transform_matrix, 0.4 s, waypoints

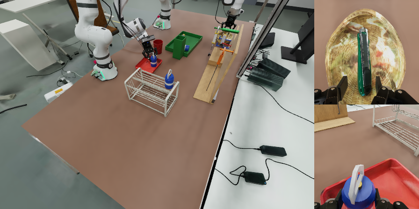R 277 -232 62, 69 -39 -61, -49 -87 0, 57. L 729 493 100, -1 0 -100, 100 6 -1, 54. Camera 814 -1087 757, -30 51 -80, 87 50 -1
right matrix: 0.534 -0.490 0.689 0.277 -0.299 -0.872 -0.388 -0.232 0.791 0.001 -0.612 0.062; gripper: 0.057
left matrix: -0.057 0.998 -0.006 0.729 0.998 0.057 0.000 0.493 0.001 -0.006 -1.000 0.100; gripper: 0.054

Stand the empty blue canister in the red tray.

right matrix: 0.532 -0.492 0.689 0.277 -0.302 -0.870 -0.389 -0.231 0.791 0.000 -0.612 0.061; gripper: 0.024
left matrix: -0.051 0.999 -0.002 0.730 0.999 0.051 0.006 0.493 0.006 -0.001 -1.000 0.100; gripper: 0.053
